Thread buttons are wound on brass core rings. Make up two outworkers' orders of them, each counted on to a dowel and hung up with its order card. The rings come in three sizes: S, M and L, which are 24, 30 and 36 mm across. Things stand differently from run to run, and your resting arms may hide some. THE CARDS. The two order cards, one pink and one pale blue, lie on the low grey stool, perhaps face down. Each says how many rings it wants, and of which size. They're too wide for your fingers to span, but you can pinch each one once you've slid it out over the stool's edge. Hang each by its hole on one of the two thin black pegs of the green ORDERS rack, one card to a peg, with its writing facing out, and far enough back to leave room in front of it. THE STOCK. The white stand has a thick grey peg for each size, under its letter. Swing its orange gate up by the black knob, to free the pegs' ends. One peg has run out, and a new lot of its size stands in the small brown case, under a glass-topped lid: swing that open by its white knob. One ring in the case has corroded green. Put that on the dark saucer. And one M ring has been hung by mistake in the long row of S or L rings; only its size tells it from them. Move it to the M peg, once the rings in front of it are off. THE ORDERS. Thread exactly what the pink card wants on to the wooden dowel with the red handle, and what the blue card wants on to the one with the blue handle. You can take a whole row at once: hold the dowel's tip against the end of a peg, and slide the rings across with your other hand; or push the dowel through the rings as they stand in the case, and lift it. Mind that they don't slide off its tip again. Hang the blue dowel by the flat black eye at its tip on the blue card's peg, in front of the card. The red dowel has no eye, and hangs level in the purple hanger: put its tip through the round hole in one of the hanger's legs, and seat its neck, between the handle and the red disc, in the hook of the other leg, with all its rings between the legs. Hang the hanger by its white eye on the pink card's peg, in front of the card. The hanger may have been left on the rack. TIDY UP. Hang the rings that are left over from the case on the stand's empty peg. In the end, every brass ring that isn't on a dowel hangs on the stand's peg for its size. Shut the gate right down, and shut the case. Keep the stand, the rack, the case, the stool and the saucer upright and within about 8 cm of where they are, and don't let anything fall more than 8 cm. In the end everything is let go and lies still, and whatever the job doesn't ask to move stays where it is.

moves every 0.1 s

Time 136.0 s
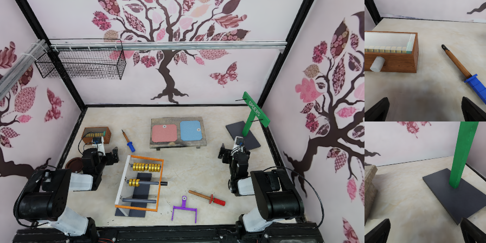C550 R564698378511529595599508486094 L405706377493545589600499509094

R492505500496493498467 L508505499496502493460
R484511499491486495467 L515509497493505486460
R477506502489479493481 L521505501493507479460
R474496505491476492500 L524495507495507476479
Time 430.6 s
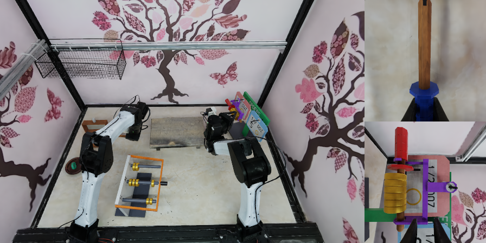C550 R568673409573500569500400499023 L434710399473595517508484598019

L492501507503485497490
L491501505502490498490
L490502503502493498490
L491502501501496499490
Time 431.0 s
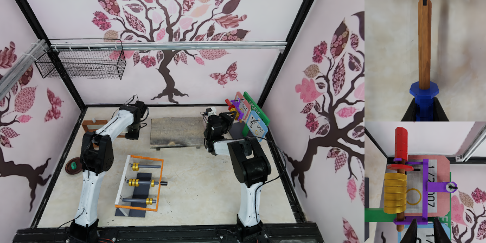C550 R568673409573500569500400499023 L432711400472595517499483598019

L491502501501497499490
L490504499
L490504498
L491503497
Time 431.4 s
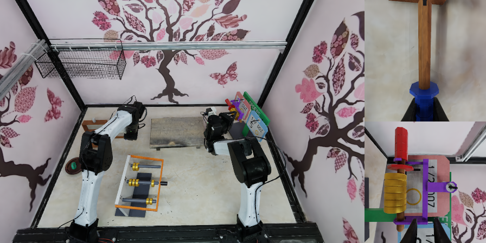C550 R568673409573500569500400499023 L429713400472595516497483599020

L493499498
L496496499
L497495498
L499494498501499497490
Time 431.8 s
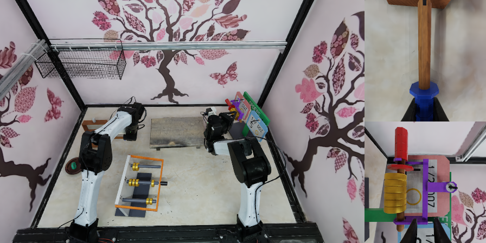C550 R568673409573500569500400499023 L428714400470594516498483598020

L499494498501499497490
L499494498501499497490
L499494498501499497490
L499494498500499497490
L500494498
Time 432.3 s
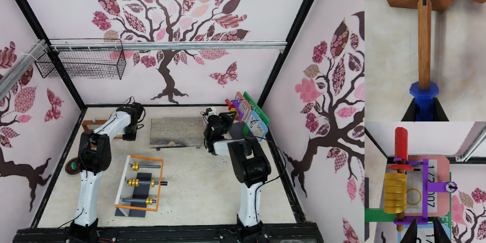C550 R568673409573500569500400499023 L427714400471594516497483598020

L502495499
L503496499
L503497499
L502497500
L503497500
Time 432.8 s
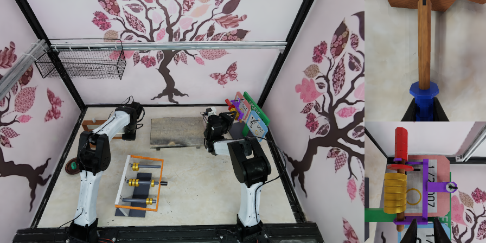C550 R568673409573500569500400499023 L427713400472595515496483598020

L502497501
L502497501
L500498502
L500498502
L500497503
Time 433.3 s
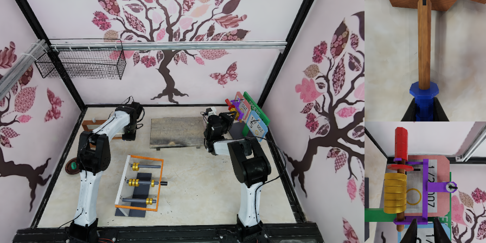C550 R568673409573500569500400499023 L427713399473595515496483599020

L500498502
L500498502
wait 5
L498500501
L496500501
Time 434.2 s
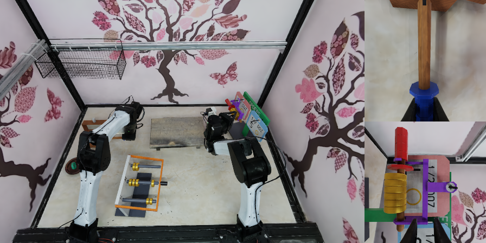C550 R568673409573500569500400499023 L427713400473595515496483598020

L495500502
L494502501500500502490
L493503501
L491503501
L489503501
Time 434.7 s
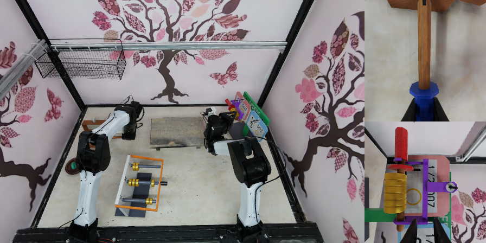C550 R568673409573500569500400499023 L427712400473595516496482598020

L488503501
L487503500
L487503499
L487504498
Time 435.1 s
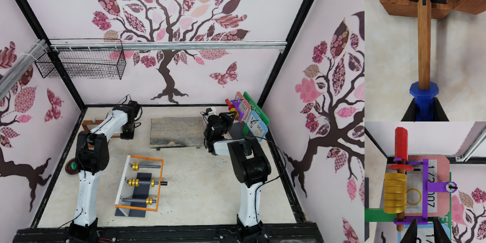C550 R568673409573500569500400499023 L424712401473595517495481598020

L486504497
L485505497
L485505497
L488505497
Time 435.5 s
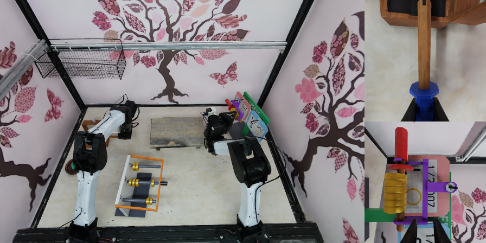C550 R568673409573500569500400499023 L421712401473595516495481598020

L489505497
L489505496
L488505496
L488504496
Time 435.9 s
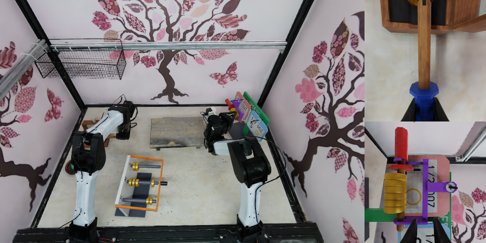C550 R568673409573500569500400499023 L419712401472595516495481598020

L490504496
L493505496
L495505497
L495505497
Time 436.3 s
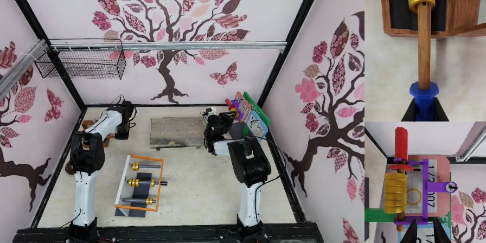C550 R568673409573500569500400499023 L418712400472595516495481598020

L495505497
L496505497
L497503498
L498501499
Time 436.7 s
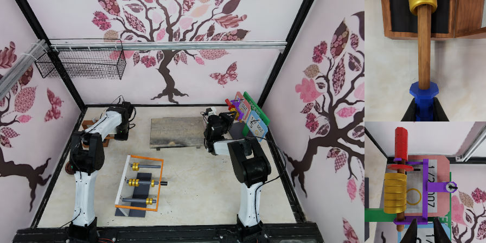C550 R568673409573500569500400499023 L417713400472595516496483598020

hold
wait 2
L498500500
L496500500
L493500500499500499490
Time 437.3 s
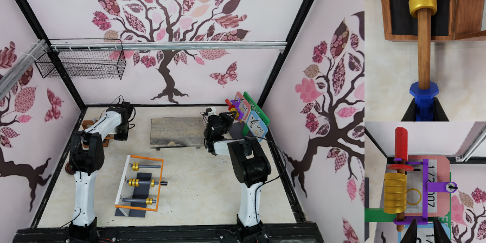C550 R568673409573500569500400499023 L416713400471595515496483598020

L491500499
L490499499
L491499499
L491500500
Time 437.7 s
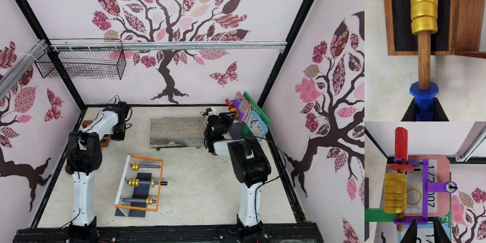C550 R568673409573500569500400499023 L412713399471595515496483599020

L491500500
L490501500
L491501500
L493501500
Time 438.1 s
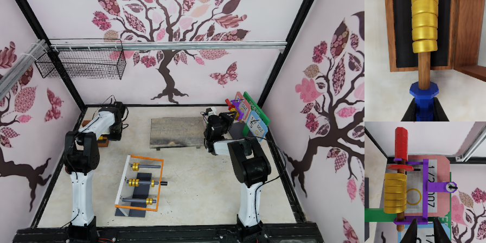C550 R568673409573500569500400499023 L408713399470594514496484599020

L495501500
L496500501
L496500501
L498500501
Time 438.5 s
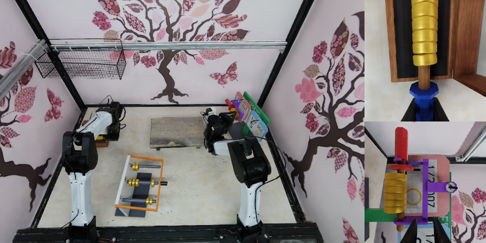C550 R568673409573500569500400499023 L405713399470594514496484599020

L500501500
L501501501500500498490
L502501501
L502501501
L502501501
L502501501
L502501501
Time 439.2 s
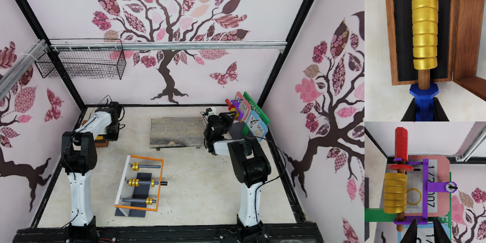C550 R568673409573500569500400499023 L404713399471594514496484599020

L502501501
L502501501
L502501501
L502500501
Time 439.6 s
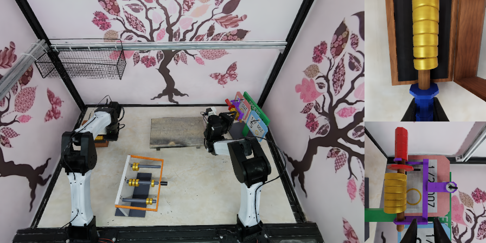C550 R568673409573500569500400499023 L404713399471595514496484599020

hold
hold
hold
hold
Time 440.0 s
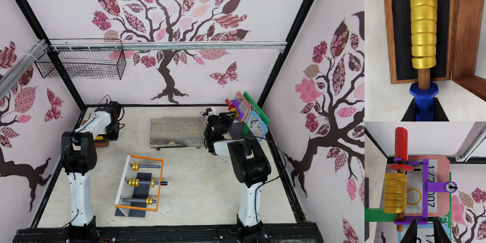C550 R568673409573500569500400499023 L405713399472595515496483599020

hold
L501502499
L499499498499499504490
L497496496498499508490
L494489494497498515490
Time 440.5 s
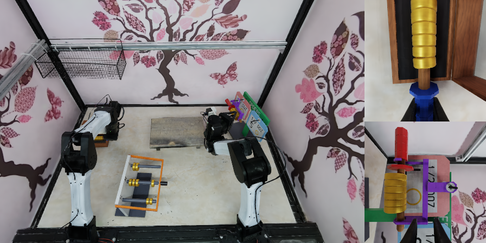C550 R568673409573500569500400499023 L404711398470594514495484599020

L493483491496498521490
L496476494497499526490
L498473496498500528490
L504474503502505524490
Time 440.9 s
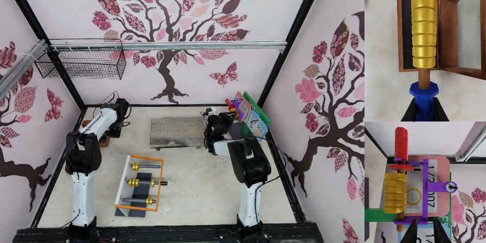C550 R568673409573500569500400499023 L407703399455588515500483599020

L508476509506509520490
L512477508510515514490
L515473508513520510490
L516466500514523507490
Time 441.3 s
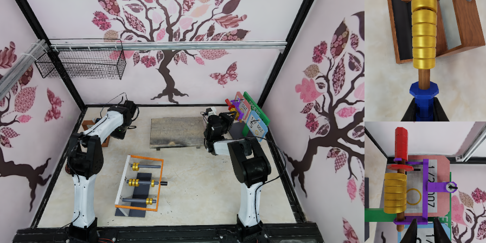C550 R568673409573500569500400499023 L413701398450583525516480597020

L518458502517525505490
L519458502518526504490
L521463501517527503490
R496511494495501507514 L524468502516527502490
